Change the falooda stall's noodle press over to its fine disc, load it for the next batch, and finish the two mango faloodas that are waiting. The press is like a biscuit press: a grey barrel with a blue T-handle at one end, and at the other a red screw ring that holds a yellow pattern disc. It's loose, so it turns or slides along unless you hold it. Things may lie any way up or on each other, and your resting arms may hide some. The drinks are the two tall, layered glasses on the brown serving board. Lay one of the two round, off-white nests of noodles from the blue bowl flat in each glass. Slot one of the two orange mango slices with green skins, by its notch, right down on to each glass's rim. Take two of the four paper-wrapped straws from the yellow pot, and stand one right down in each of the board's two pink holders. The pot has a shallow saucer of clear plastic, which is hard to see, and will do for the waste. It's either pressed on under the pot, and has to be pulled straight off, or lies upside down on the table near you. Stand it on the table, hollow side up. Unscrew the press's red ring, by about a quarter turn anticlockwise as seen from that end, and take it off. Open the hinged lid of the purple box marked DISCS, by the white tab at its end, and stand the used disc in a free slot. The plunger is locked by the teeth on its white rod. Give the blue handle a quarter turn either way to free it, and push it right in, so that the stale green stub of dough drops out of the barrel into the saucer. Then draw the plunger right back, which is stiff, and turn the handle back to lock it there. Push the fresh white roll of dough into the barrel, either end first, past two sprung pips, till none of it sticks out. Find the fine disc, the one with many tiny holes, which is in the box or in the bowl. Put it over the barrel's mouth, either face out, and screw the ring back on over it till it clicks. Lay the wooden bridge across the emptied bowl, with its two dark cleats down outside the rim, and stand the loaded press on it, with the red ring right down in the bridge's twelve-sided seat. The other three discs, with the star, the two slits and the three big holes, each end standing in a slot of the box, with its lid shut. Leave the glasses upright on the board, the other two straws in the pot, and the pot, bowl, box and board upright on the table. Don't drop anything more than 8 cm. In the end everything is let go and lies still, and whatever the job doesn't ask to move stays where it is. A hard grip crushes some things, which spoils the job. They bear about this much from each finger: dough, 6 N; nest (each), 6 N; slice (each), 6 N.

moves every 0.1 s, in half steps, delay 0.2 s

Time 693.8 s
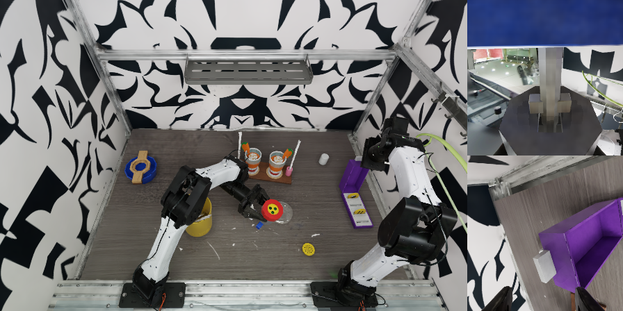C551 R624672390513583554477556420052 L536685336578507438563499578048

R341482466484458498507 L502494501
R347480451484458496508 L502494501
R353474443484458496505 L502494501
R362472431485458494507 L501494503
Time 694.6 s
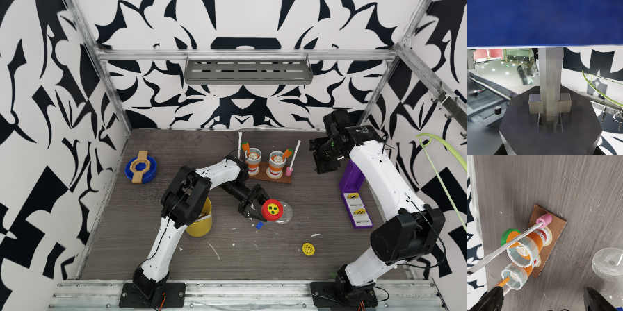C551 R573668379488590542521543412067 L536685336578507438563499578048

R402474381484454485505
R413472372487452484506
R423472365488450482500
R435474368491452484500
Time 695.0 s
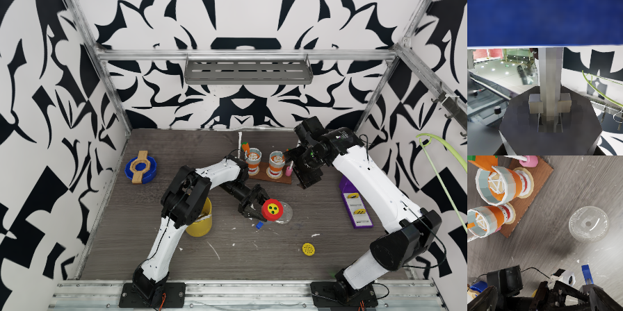C551 R552665363482594530547535419077 L536685336578507438563500578048

R442474375494454487500
R463492405496464488500
R481510430495474485500
R500526461495488485500
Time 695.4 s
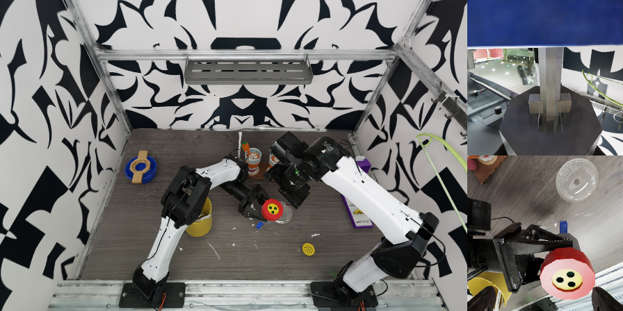C551 R537662342480596520570528434079 L536685336578507438563499578048

R513538477494494483500
R515526489496498488500
R511510494501498492500 L502496501
R506500496 L502496501
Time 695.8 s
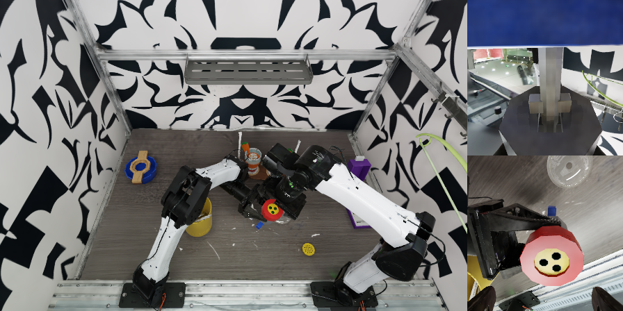C551 R536667336484598514576522439079 L536685336578507438563499578048

R506498496
R506496496
R506496496
R504496495 L502496501
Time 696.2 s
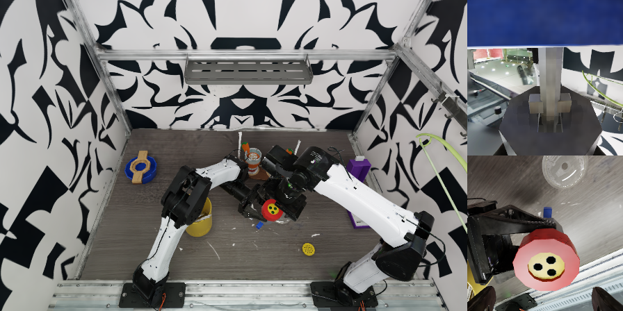C551 R536668336485598514576520439079 L536685336578507438563499578048

R505498498
L502496501
hold
L500496500
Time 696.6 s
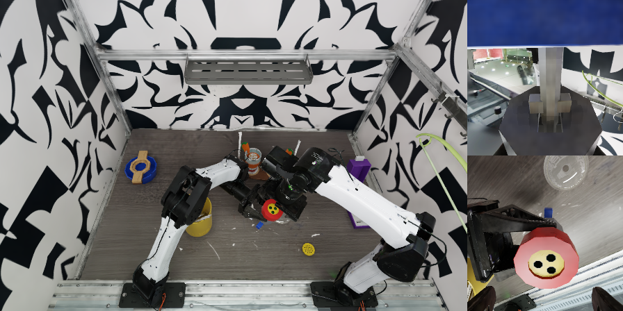C551 R536667335485598516577521440079 L536685336578507438563499578048

L500496500
L498496499
L498494499
R496518509495496507500 L498494499
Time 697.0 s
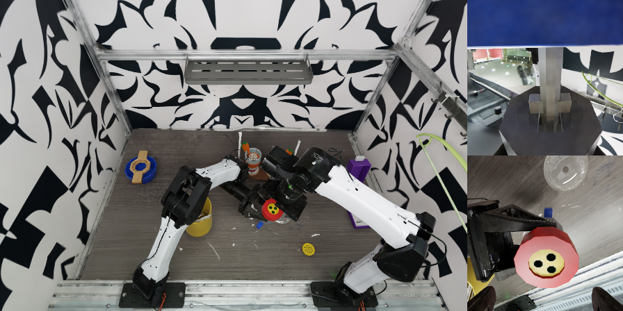C551 R536667335486598516577521440079 L536685336578508438563499578048

R491534522495492513500 L501494498
R490550520493492512500 L501494498
R484550519496494511500 L500494500
R479540509496494509500 L500494500
R479532504499496508500 L500494500
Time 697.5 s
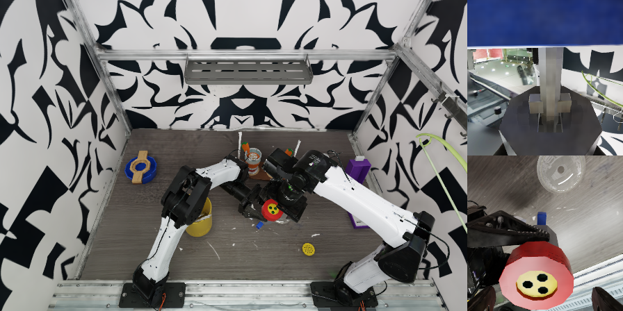C551 R538674336486598512579518441079 L536686336578508438563499578048

R483516504499498508500 L500494500
R485506505499498508500 L500494500
R486498503501500509500 L502494501
R488498504499500508500 L502494501
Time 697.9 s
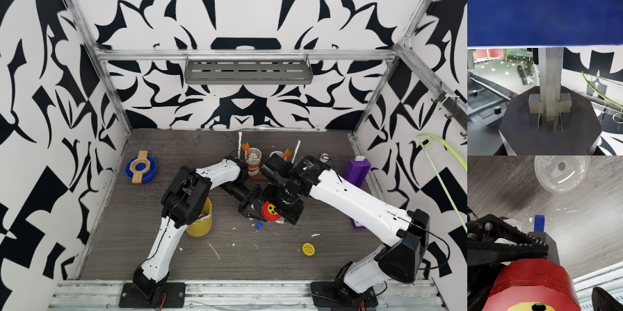C551 R537679337486599510580517442079 L536686336578507438563500578048

R488498502499500508500 L502494501
R488498502500500506500 L501494503
R493498501 L501494503
R495498502 L501494503
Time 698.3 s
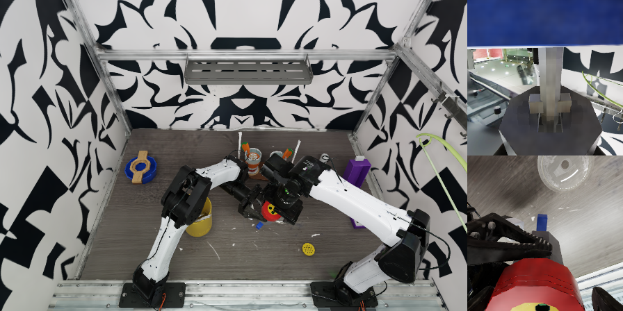C551 R536679337484598510580519443079 L536686336578507438563500578048

L502494501
L502494501
L502494501
L501494503
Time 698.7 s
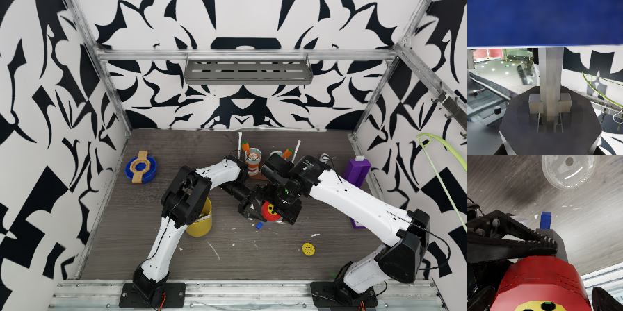C551 R535679337483598510580520443079 L536686336578507438563500578048

R502500501500500500473 L501494503
R502500501500500500473 L502494501
R502500501500500500485 L502494501
R503500499498500499489 L502494501
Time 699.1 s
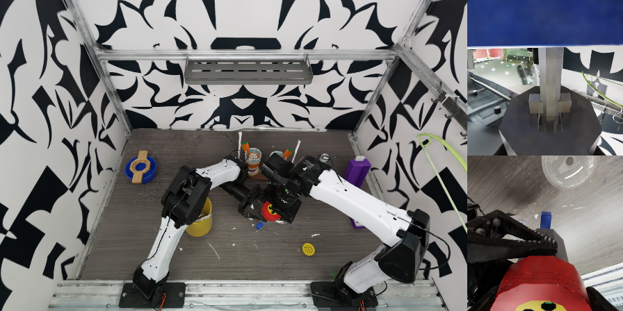C551 R535679337482598510579520443066 L536686336578507438563500578048

R503500499498500499489 L501494503
R503500499498500499489 L501494503
L501494503
L502496501
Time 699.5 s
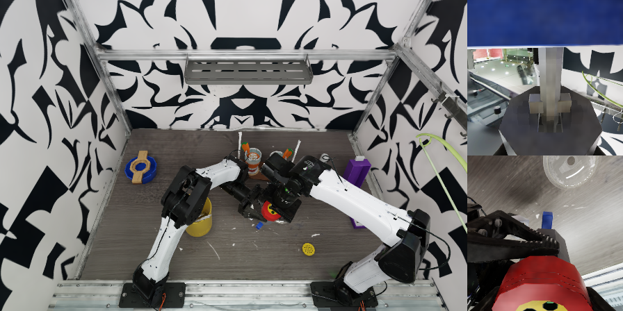C551 R535679337482598510579521443064 L536686336578507438563500578048

L502496501
L502496501
L501496503
L501496503
L500496500
L500494500
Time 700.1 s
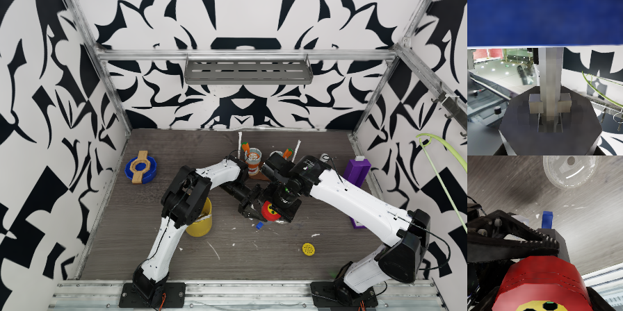C551 R535679337482598510579521443064 L536685336578507438563500578048

R500500500506468496490 L502496501
R500500500515434491490 L502496501
R500500500517416490490 L502496501
R501500503520408489490 L501496503
R499500502520406489490
R499498502520406489490
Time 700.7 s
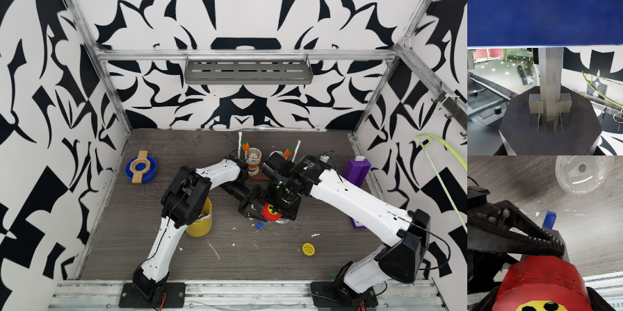C551 R535679337482598509592520466064 L536685336578507438563499578048

R499498502520406489490
R497498501520406489490
R497498501520406489490
R497498501520406489490
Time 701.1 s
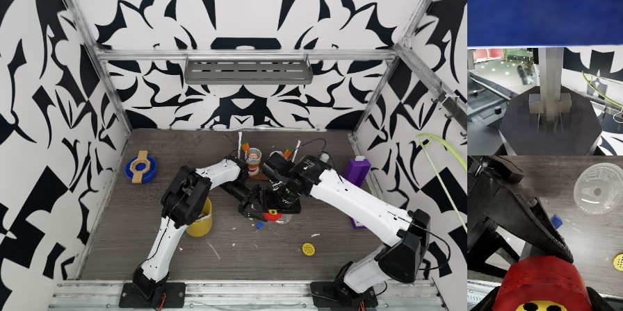C551 R536679337482598509598517511064 L536685336578507438563499578048

R497498503519408490490
R497498503519410490490
R497498503518418492490
R497498503516426491490
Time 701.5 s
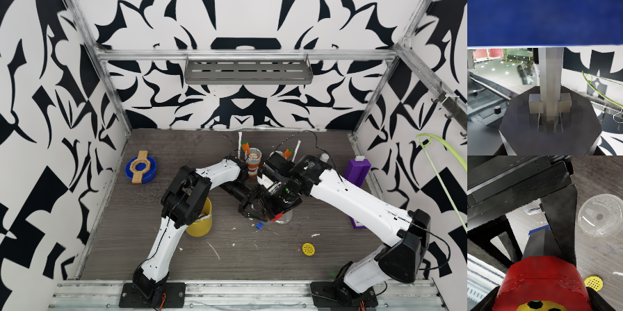C551 R536679336483598510584510553064 L536685336578507438563500578048

R497498501513442494490
R497498501510456496490
R501500496504472495490
R508502490500484494490
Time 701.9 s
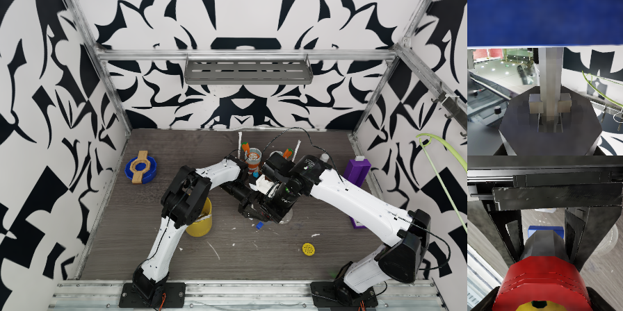C551 R536679336483598510562503579064 L536685336578507438563500578048

R509486493500492496490
R509468493
R509460495500498500490
R505462498502500501490
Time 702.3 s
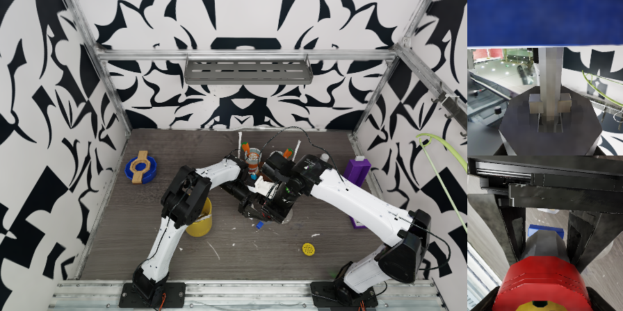C551 R536677336483598510555501584064 L536685336578507438563499578048

R503482499
R498490499
R496498500
R495498502
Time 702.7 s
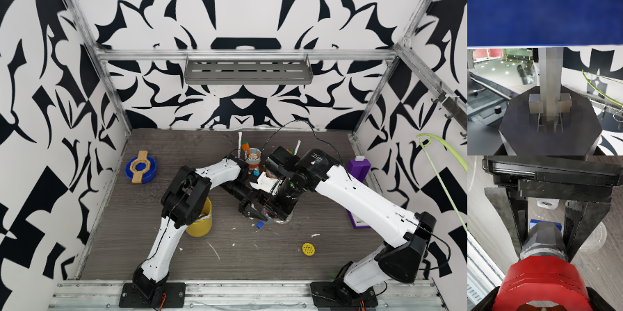C551 R537672336483598511555500584064 L537684336578507438562499578048

R494498504
R492498503
R492500503
R495500502
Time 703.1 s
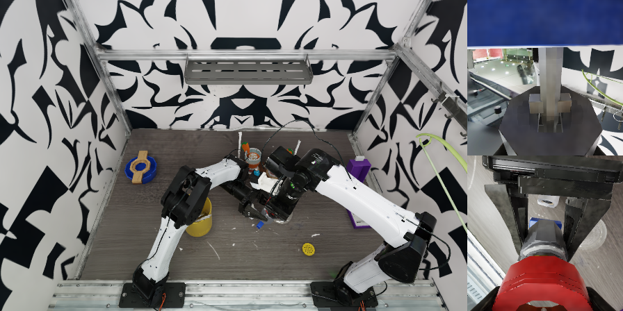C551 R538672335484598510555500584064 L537684336578507438562499578048

R495502502
R495502502
R495502502
R497502503
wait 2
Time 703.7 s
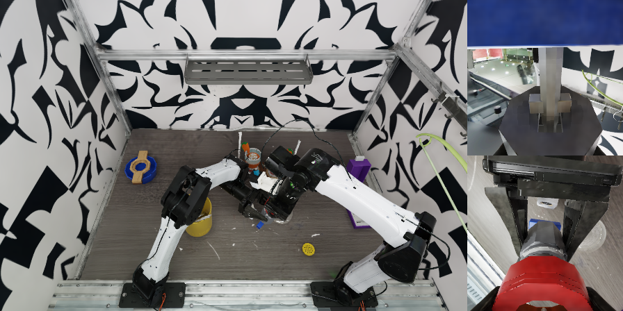C551 R537672336483598511555500584064 L536685336578507438562499578048

hold
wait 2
R508472507503506503490
R517442517507514509490
R543438543511530511490
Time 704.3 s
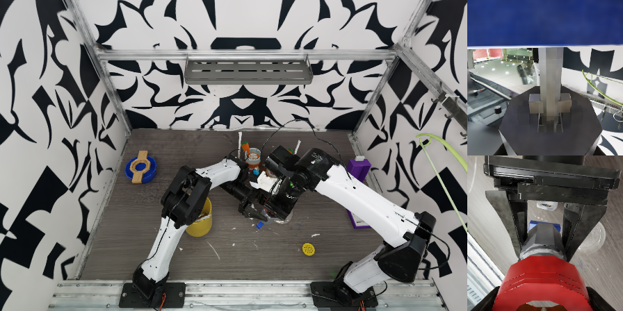C551 R537671336483598511555500584064 L536685336578507438562499578048

R572454563511546511490
R602516556501554503490
R612558543493556495490
R615590525490554494490
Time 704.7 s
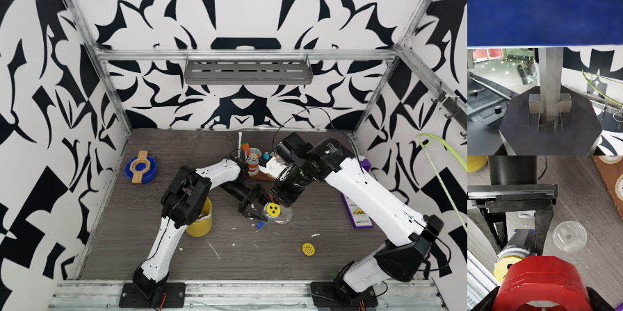C551 R543665345480596519568499574064 L536685336578507438562499578048

R610598523490554494490
R602602520493552497490
R595600517496550499490
R578614510496542499490
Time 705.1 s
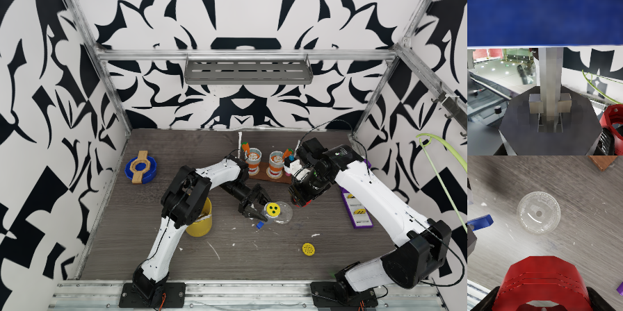C551 R563680349491599514587500550064 L536685336578507438562499578048

R565624505495534496490
R547626495493524497490
R536624491491520496490
R524606488493514497490
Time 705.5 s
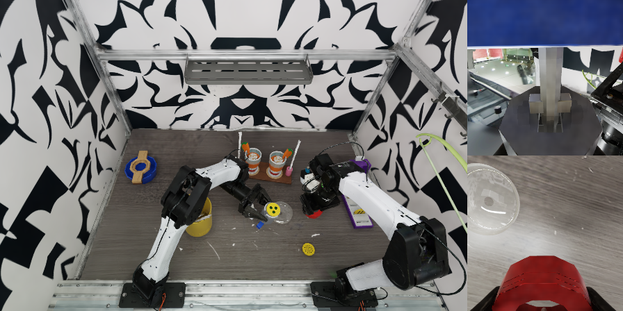C551 R576701348497600508596500530064 L536685336578507438562499578048

R518588488494510498490
R512560492498506499490
R509544493496504499490
R507526494
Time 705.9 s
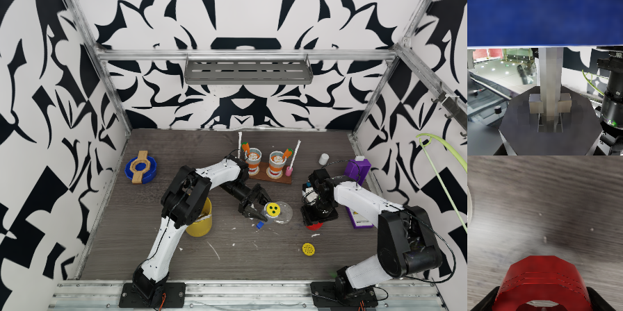C551 R580718345500600501597500524064 L536685336578507438562499578048

R505516493
R506508490
R507508488
R509508484
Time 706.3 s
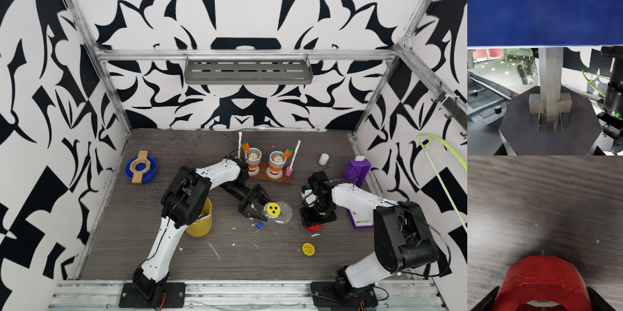C551 R580721346499600502597500523064 L536685336578507438562499578048

R507508483494502498490
R506506485
R504502491
R504500495
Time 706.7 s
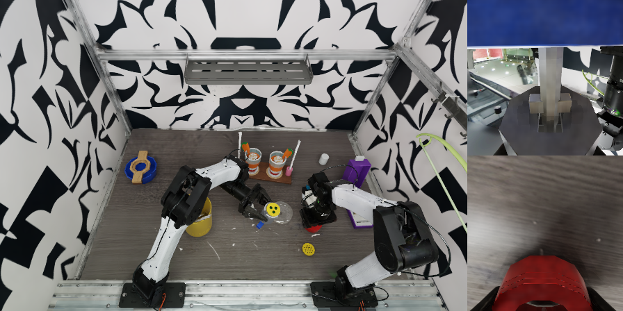C551 R580722345500600501597500523064 L536685336578507438562499578048

R502500494
R502500494
R500500496
hold
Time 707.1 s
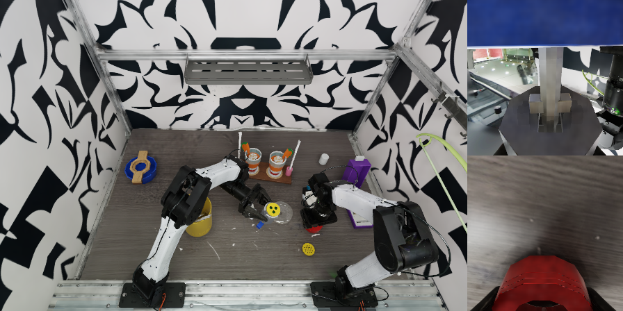C551 R581722344500600501598500522064 L536685336578507438562499578048

hold
hold
hold
hold
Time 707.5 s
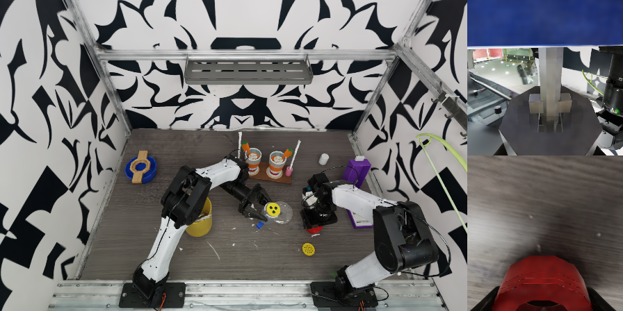C551 R581722344500600500598500522064 L536685336578507438562499578048

R499502502
R499506502
R500506500500500500515
R499506502500500500515
R499506502502500501511
R499506502
R499504504
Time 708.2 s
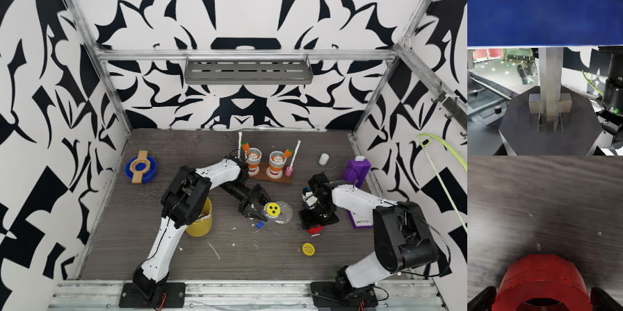C551 R581722343501600499598500522077 L536685336578507438562499578048

R498502506
R500502500500500500500
R501502492496500500500
R503490486494500500500
